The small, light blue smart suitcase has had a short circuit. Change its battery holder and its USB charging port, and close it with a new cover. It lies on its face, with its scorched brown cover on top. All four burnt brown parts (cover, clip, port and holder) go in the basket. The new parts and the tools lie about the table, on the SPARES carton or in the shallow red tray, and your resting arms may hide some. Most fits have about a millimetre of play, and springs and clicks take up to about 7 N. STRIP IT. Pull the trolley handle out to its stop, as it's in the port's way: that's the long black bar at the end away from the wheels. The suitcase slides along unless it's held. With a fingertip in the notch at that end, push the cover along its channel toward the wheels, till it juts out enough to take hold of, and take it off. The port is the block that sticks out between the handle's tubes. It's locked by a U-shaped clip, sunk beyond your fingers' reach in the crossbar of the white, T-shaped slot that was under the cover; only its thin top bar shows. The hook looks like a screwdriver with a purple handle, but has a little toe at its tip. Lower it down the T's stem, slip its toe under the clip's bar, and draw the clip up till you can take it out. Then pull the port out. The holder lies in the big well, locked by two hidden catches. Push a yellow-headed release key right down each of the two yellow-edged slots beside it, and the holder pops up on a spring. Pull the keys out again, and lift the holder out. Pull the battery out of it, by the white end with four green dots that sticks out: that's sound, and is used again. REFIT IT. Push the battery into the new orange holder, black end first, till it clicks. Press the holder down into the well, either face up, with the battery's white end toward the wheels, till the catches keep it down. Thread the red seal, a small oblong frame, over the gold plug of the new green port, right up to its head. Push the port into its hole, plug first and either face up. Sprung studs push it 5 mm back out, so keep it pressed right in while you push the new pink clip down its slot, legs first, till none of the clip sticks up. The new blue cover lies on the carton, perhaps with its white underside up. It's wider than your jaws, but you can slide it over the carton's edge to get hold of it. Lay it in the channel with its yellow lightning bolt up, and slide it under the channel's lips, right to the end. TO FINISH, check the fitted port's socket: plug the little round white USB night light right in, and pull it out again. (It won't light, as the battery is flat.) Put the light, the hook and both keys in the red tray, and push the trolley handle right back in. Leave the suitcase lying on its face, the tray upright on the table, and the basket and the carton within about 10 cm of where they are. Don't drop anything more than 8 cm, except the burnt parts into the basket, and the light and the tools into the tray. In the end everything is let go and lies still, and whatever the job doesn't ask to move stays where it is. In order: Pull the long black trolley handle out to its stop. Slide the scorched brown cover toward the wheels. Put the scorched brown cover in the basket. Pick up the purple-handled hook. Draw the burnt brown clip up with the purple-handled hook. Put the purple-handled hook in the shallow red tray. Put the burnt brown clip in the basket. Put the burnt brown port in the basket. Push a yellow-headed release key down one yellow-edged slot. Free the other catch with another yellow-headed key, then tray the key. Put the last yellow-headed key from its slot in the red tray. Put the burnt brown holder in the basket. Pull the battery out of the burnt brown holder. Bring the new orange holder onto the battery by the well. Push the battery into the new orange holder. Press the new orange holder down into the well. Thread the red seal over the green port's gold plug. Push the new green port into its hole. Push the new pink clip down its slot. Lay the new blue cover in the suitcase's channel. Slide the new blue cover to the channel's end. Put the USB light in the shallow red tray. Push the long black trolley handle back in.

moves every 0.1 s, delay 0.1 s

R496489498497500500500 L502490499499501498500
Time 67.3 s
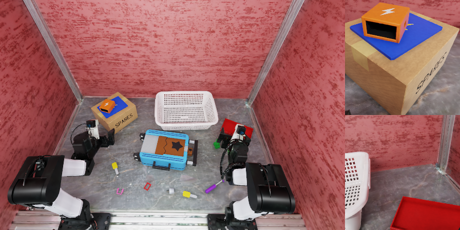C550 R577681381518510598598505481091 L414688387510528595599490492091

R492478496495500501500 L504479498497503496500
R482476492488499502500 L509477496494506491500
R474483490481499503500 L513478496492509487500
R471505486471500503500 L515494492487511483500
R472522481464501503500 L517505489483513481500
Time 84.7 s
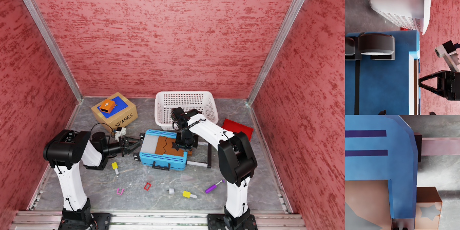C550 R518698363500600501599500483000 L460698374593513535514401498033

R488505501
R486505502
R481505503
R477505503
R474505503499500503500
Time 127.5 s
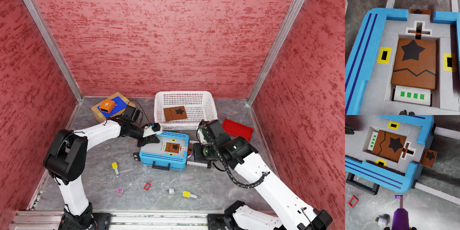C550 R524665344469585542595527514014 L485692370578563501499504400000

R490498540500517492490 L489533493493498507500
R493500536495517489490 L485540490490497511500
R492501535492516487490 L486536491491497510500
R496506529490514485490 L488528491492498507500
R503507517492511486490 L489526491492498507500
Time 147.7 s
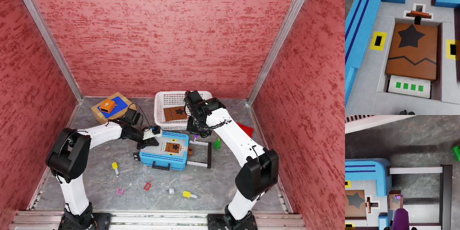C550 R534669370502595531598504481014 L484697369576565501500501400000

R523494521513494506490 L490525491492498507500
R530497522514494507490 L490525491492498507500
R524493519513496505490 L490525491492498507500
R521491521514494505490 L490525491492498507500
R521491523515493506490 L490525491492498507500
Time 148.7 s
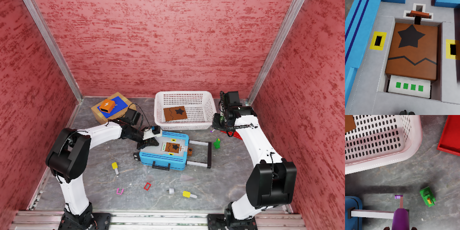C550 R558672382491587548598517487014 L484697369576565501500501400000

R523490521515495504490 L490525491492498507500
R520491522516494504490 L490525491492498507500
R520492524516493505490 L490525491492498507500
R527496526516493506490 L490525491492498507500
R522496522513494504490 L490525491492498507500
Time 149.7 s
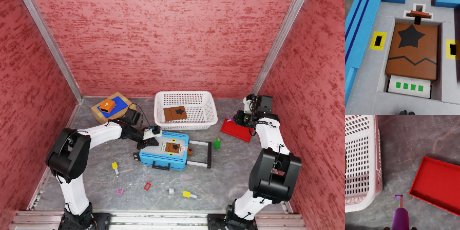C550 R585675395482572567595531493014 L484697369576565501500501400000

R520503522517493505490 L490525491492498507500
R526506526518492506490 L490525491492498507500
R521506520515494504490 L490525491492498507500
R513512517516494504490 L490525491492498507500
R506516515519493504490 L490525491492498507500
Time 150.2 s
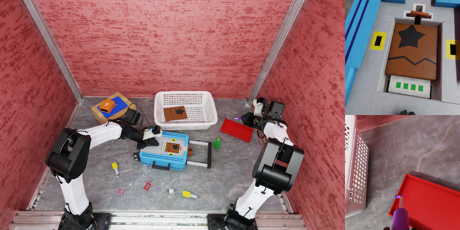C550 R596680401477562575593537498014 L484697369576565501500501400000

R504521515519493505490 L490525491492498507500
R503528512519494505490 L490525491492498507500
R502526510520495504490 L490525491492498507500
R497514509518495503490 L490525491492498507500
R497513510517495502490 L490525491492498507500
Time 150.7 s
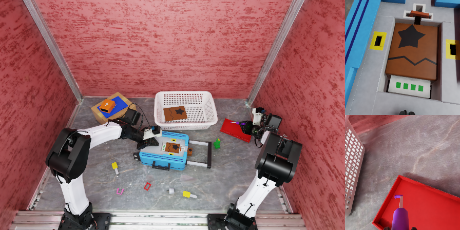C550 R597698402469550581590543507014 L484697369576565501500501400000

R498513510517496501490 L490525491492498507500
R498513507514497501490 L490525491492498507500
R497513504510497501490 L490525491492498507500
R498499504509498500490 L490525491492498507500
R497497502506498500490 L490525491492498507500
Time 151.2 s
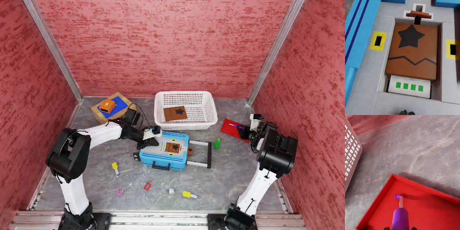C550 R597705405467541585589543514015 L484697369576565501500501400000

R497496500505498500518 L490525491492498507500
R496497499504498500518 L490525491492498507500
R496498499503498500515 L490525491492498507500
R496499498503498501500 L490525491492498507500
R496499498 L490525491492498507500
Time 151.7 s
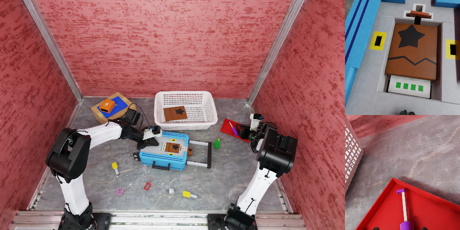C550 R597704405467539586589542515032 L484697369576565501500501400000

R497499499 L490525491492498507500
R497490492501500499500 L490525491492498507500
R496481485501500498500 L490525491492498507500
R484478480503501495500 L490525491492498507500
R473470481506501491500 L490525491492498507500
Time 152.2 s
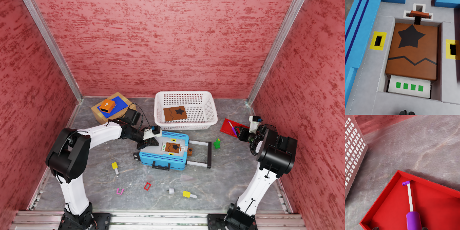C550 R594704401466539586588544516032 L484697369576565501500501400000

R467472484508502488500 L490525491492498507500
R463476488505503488500 L490525491492498507500
R465479490503504489500 L489525491492498507500
R469479490501506490500 L490525491492498507500
R470481489496507492490 L490525491492498507500
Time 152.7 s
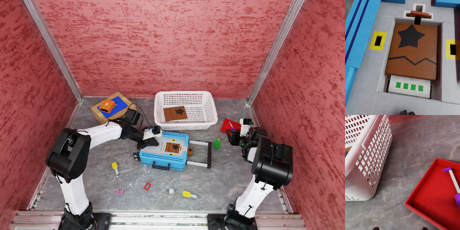C550 R578698392468540586592535519032 L484697369576565501500501400000

R469485487491508494490 L490525491492498507500
R468490484486508495494 L490525491492498507500
R468498480482508496500 L490525491492498507500
R469504477478509496500 L490525491492498507500
R470506477477509496500 L489525491492498507500
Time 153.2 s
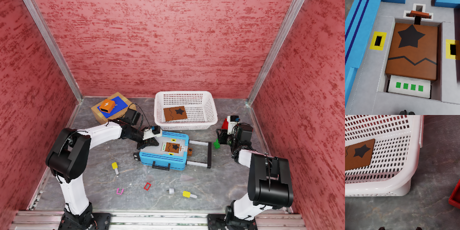C550 R560693387471551581594532514022 L484697369576565501500501400000

R470501478478509496500 L490525491492498507500
R471496480480509495500 L490525491492498507500
R473494479481508495500 L490525491492498507500
R472494479481508495500 L489525491492498507500
R473494477480508495500 L490525491492498507500
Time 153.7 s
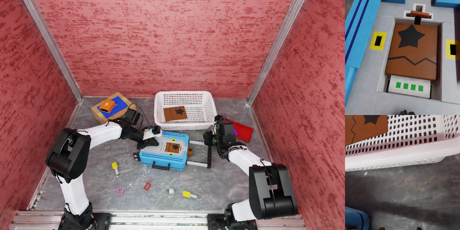C550 R543693381473569567595532505022 L484697369576565501500501400000

R474493478481508495500 L490525491492498507500
R474494477480507494500 L490525491492498507500
R474498476477507493500 L490525491492498507500
R483502478480506492500 L490525491492498507500
R489502479480506491500 L490525491492498507500
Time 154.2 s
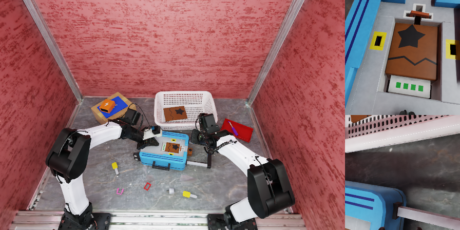C550 R527690375475583550595531497022 L484697369576565501500501400000

R493502479480505490500 L490525491492498507500
R491499481479504488500 L490525491492498507500
R488497480478503488500 L490525491492498507500
R490497478478503487500 L490525491492498507500
R494498476478503486500 L490525491492498507500
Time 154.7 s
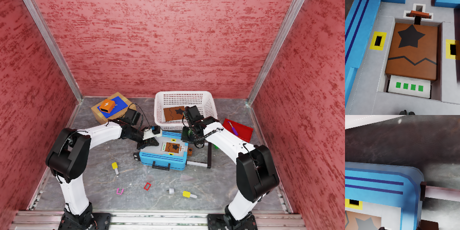C550 R518690373481594530597523489022 L484697369576565501500501400000

R501499477483502487500 L490525491492498507500
R504498478485502488500 L490525491492498507500
R505497480486502488500 L490525491492498507500
R502495483488501489500 L490525491492498507500
R501495484489500490500 L490525491492498507500
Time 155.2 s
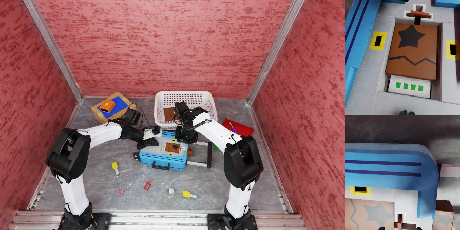C550 R513690370489598514598514485022 L484697369576565501500501400000

R505495483491500491500 L490525491492498507500
R505494484491500491500 L490525491492498507500
R503494485491500491500 L490525491492498507500
R501494486491500491500 L490525491492498507500
R503495486493500492500 L490525491492498507500
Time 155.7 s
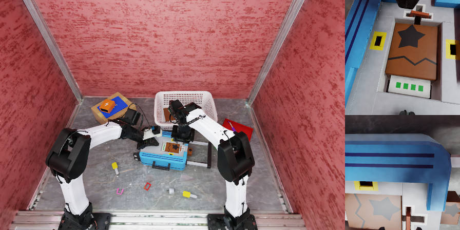C550 R511690368493600506598508484022 L484697369576565501500501400000

R507495486494500493500 L490525491492498507500
R509495487496500493500 L490525491492498507500
R508494489497499494500 L490525491492498507500
R507494491497499494500 L490525491492498507500
R507494491498499495500 L490525491492498507500
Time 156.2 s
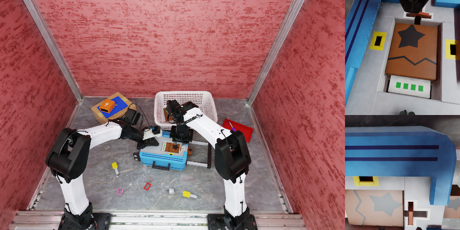C550 R511690367495600503598505483022 L484697369576565501500501400000

R507495493498499495500 L490525491492498507500
R508498494498499496500 L490525491492498507500
R506498496499500497500 L490525491492498507500
R503499499 L490525491492498507500
L490525491492498507500
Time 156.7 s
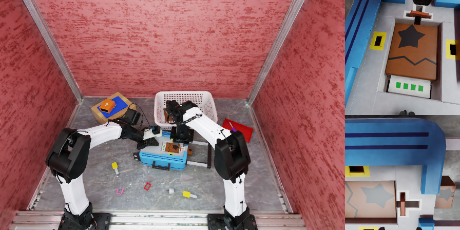C550 R513689365499600500599501483022 L484697369576565501500501400000

L490525491492498507500
L490525491492498507500
L490525491492498507500
L490525491492498507500
L490525491492498507500
L490525491492498507500
L490525491492498507500
L490525491492498507500
L490525491492498507500
L490525491492498507500
L489525491492498507500
L490525491492498507500
L490525491492498507500
R499506500 L490525491492498507500
R500512500 L490525491492498507500
R500516499 L490525491492498507500
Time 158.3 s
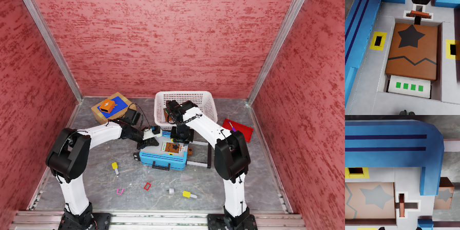C550 R512690366499600502599501483022 L484697369576565501500501400000

R502518497 L490525491492498507500
R501516497 L490525491492498507500
R501512497 L490525491492498507500
R502512497 L490525491492498507500
R502513497 L490525491492498507500
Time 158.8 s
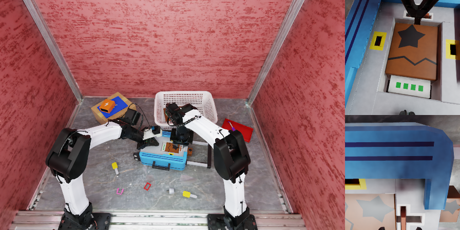C550 R512694366499600502599502483022 L484697369576565501500501400000

R502514496 L490525491492498507500
R502514496 L490525491492498507500
R502512496 L490525491492498507500
R502510495 L490525491492498507500
R503508495 L490525491492498507500
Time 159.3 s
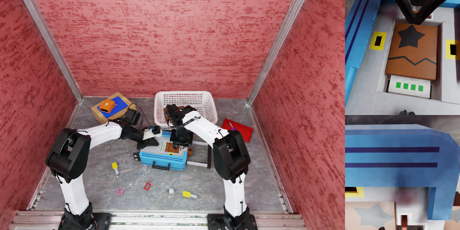C550 R512696366498600503599502483022 L484697369576565501500501400000

R503508495497500498500 L490525491492498507500
R503508494497500498500 L490525491492498507500
R503508494497500498500 L490525491492498507500
R503508494497500498500 L490525491492498507500
R503506496 L490525491492498507500
R502504498 L490525491492498507500
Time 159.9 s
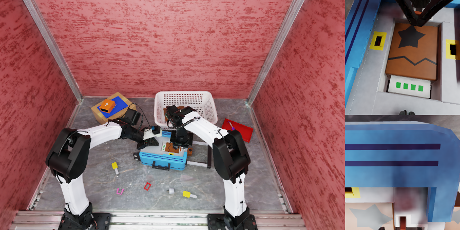C550 R512697365499600502599501484022 L484697369576565501500501400000

R501503499 L490525491492498507500
R501503499 L490525491492498507500
R501502499 L489525491492498507500
L490525491492498507500
L490525491492498507500
L489525491492498507500
L490525491492498507500
R501501499500501500478 L490525491492498507500
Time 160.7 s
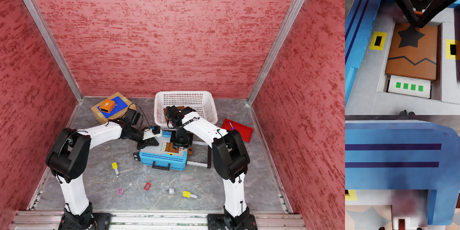C550 R512698365499600501599501484022 L484697369576565501500501400000

R501501499500500500478 L490525491492498507500
R500501500500500501492 L490525491492498507500
L490525491493498507500
L490525491492498507500
L490525491492498507500
L489525491492498507500
L490525491492498507500
L490525491492498507500
L490525491492498507500
L490525491492498507500
L490525491492498507500
L490525491492498507500
L490525491492498507500
R500495500 L490525491492498507500
R500490500 L490525491492498507500
R500484500 L490525491492498507500
R500479500 L490525491492498507500
R500474500 L490525491492498507500
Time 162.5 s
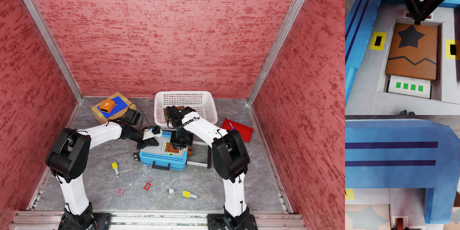C550 R513698365500600500599500483003 L484697369576565501500501400000

R500469500 L490525491492498507500
R500473500 L490525491492498507500
R500479500 L490525491492498507500
R500484501 L490525491493498507500
R500486501 L490525491492498507500
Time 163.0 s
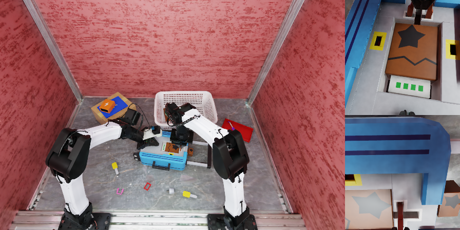C550 R513693365501600499599499483003 L484697369576565501500501400000

R500486501 L490525491492498507500
R500486501 L490525491492498507500
R500487501 L490525491492498507500
R499490502 L490525491492498507500
R498492502 L490525491492498507500
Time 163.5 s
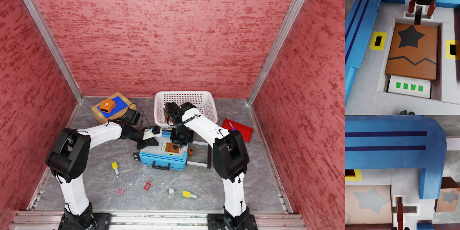C550 R513692364501600499599499483003 L484697369576565501500501400000

R498493502 L490525491492498507500
R498495502 L490525491492498507500
R499497501 L490525491492498507500
L490525491492498507500
L490525491492498507500
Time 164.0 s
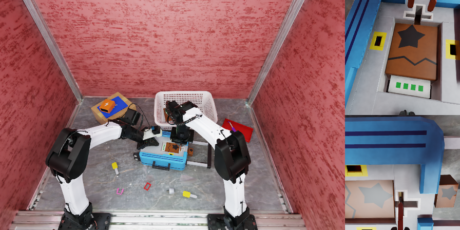C550 R513689364499600500599501483003 L484697369576565501500501400000

L490525491492498507500
L490525491492498507500
L490525491492498507500
L490525491492498507500
L490525491492498507500
L490525491492498507500
L490525491492498507500
L490525491492498507500
L490525491492498507500
L490525491492498507500
L490525491492498507500
R500492500504501502498 L490525491492498507500
R500482500508502506498 L490525491492498507500
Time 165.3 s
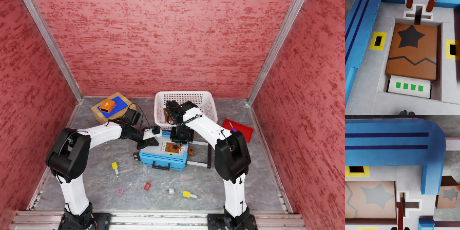C550 R512689365499600501599501484003 L484697369576565501500501400000

R500468501514504510498 L490525491492498507500
R498459503518505514498 L490525491492498507500
R496457507520506516498 L490525491492498507500
R495460511521506516498 L490525491492498507500
R495462528518508515498 L490525491492498507500
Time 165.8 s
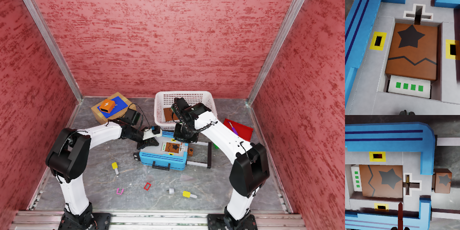C550 R513674363484596522597520483003 L484697369576565501500501400000

R496462543516510513498 L490525491493498507500
R497471555512510511498 L490525491492498507500
R496480559510509509498 L490525491492498507500
R495494557507507507498 L490525491493498507500
R494502542504505504498 L490525491493498507500
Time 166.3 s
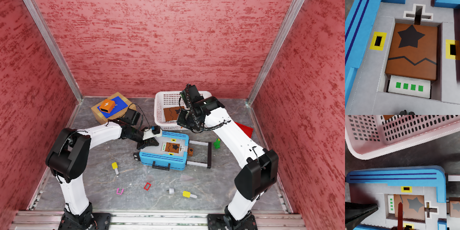C550 R514662379476588540591535478003 L484697369576565500500501400000

R495502542504504504498 L490525491492498508500
R495499546505504505498 L490525491492498508500
R496499555506505506498 L490525491492498508500
R497502546505504505498 L490525491492498508500
R496507545505504505498 L490525491492498508500
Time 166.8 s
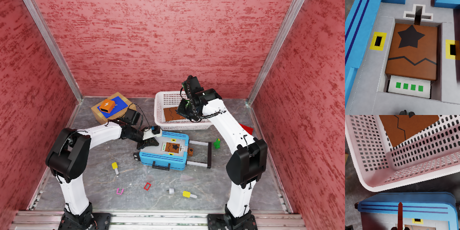C550 R515662394475586545588540474003 L484697369576564500500501400000

R496508546506504505498 L490525491492498508500
R496508555507505506498 L490525491493498508500
R497507546506504505498 L490525491492498508500
R497517541504505505498 L490525491492498508500
R495525537503505506498 L490525491492498508500
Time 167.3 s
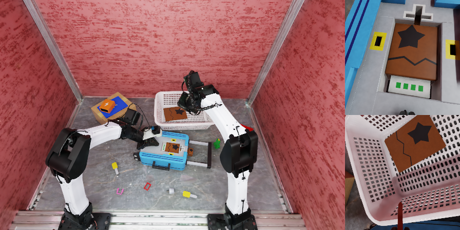C550 R515665406474583550586544472003 L484697369576564500500501400000

R495532540502506506498 L490525491492498508500
R496543533497507504498 L490525491492498508500
R497549524492507502498 L490525491492498508500
R497546517491507501498 L490525491492498508500
R497541513491506501498 L490525491492498508500
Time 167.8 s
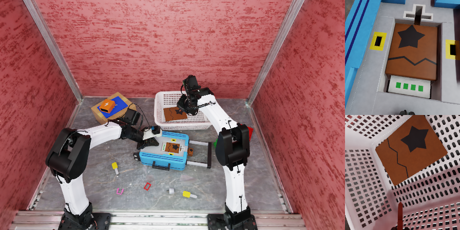C550 R515680414475585546583544464003 L484697369576564500500501400000

R498540509490506500498 L490525491492498508500
R499530507493505500498 L490525491492498508500
R500521505495504500498 L490525491492498508500
R500513504497503500526 L490525491492498508500
R499510504498502501526 L490525491492498508500
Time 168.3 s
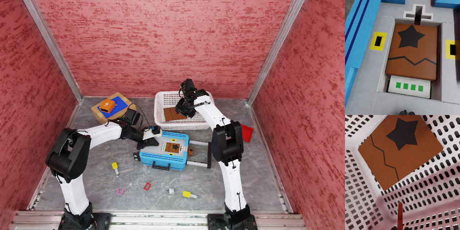C550 R514687415477588541581541458009 L484697369576564500500501400000

R499510505498502501519 L490525491492498508500
R499510505 L490525491492498508500
R500510505 L490525491492498508500
R501509502 L490525491492498508500
R501505501 L490525491492498508500
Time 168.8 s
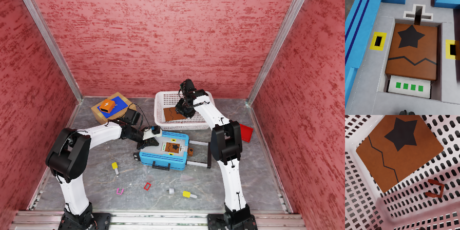C550 R514690416477589540581540457028 L484697369576564500500501400000

L490525491492498508500
R502488497501498500500 L490525491492498508500
R503476492501496499500 L490525491492498508500
R505472486503491498500 L490525491492498508500
R506469481505486497500 L490525491492498508500
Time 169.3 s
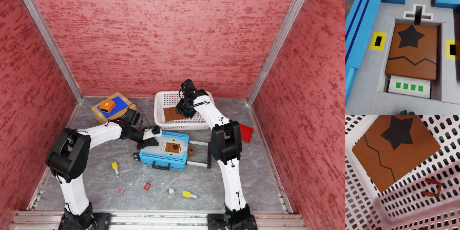C550 R515689415477589539581540457028 L484697369576564500500501400000

R507470475506482497500 L490525491492498508500
R507470473507479497500 L490525491492498508500
R507472472509476496530 L490525491492498508500
R506474472509474496530 L490525491492498508500
R505476472510472496516 L490525491492498508500
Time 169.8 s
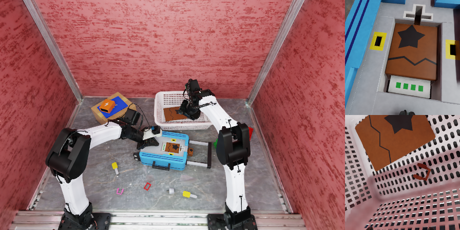C550 R518683405473589536590537477057 L484697369576564500500501400000

R504475473511471496500 L490525491492498508500
R504478472511470496500 L490525491492498508500
R504479472512470497500 L490525491493498508500
R503483472512469497500 L490525491492498508500
R503487472511469497500 L490525491492498508500
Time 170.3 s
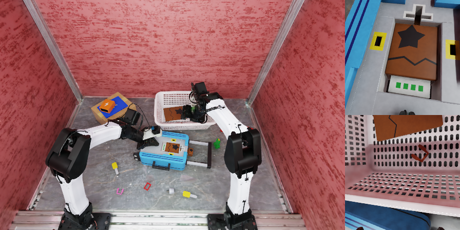C550 R521679395466588532594533509057 L484697369576564500500501400000

R502490474511469497500 L490525491492498508500
R502494474511469497500 L490525491492498508500
R503497472511469497500 L490525491492498508500
R503499472511469497500 L490525491492498508500
R502500474512469497500 L490525491493498508500
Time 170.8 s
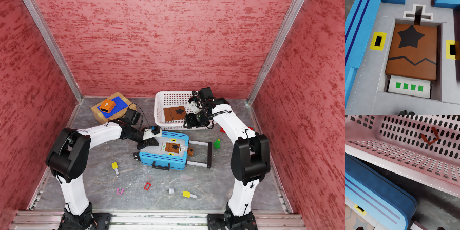C550 R524681386460588525587527542057 L484697369576564500500501400000

R501501475512469498500 L490525491492498508500
R501504475512469498500 L490525491492498508500
R502506475512470498500 L489525491492498508500
R502508475512470498500 L490525491492498508500
R501509475511469498500 L490525491492498508500
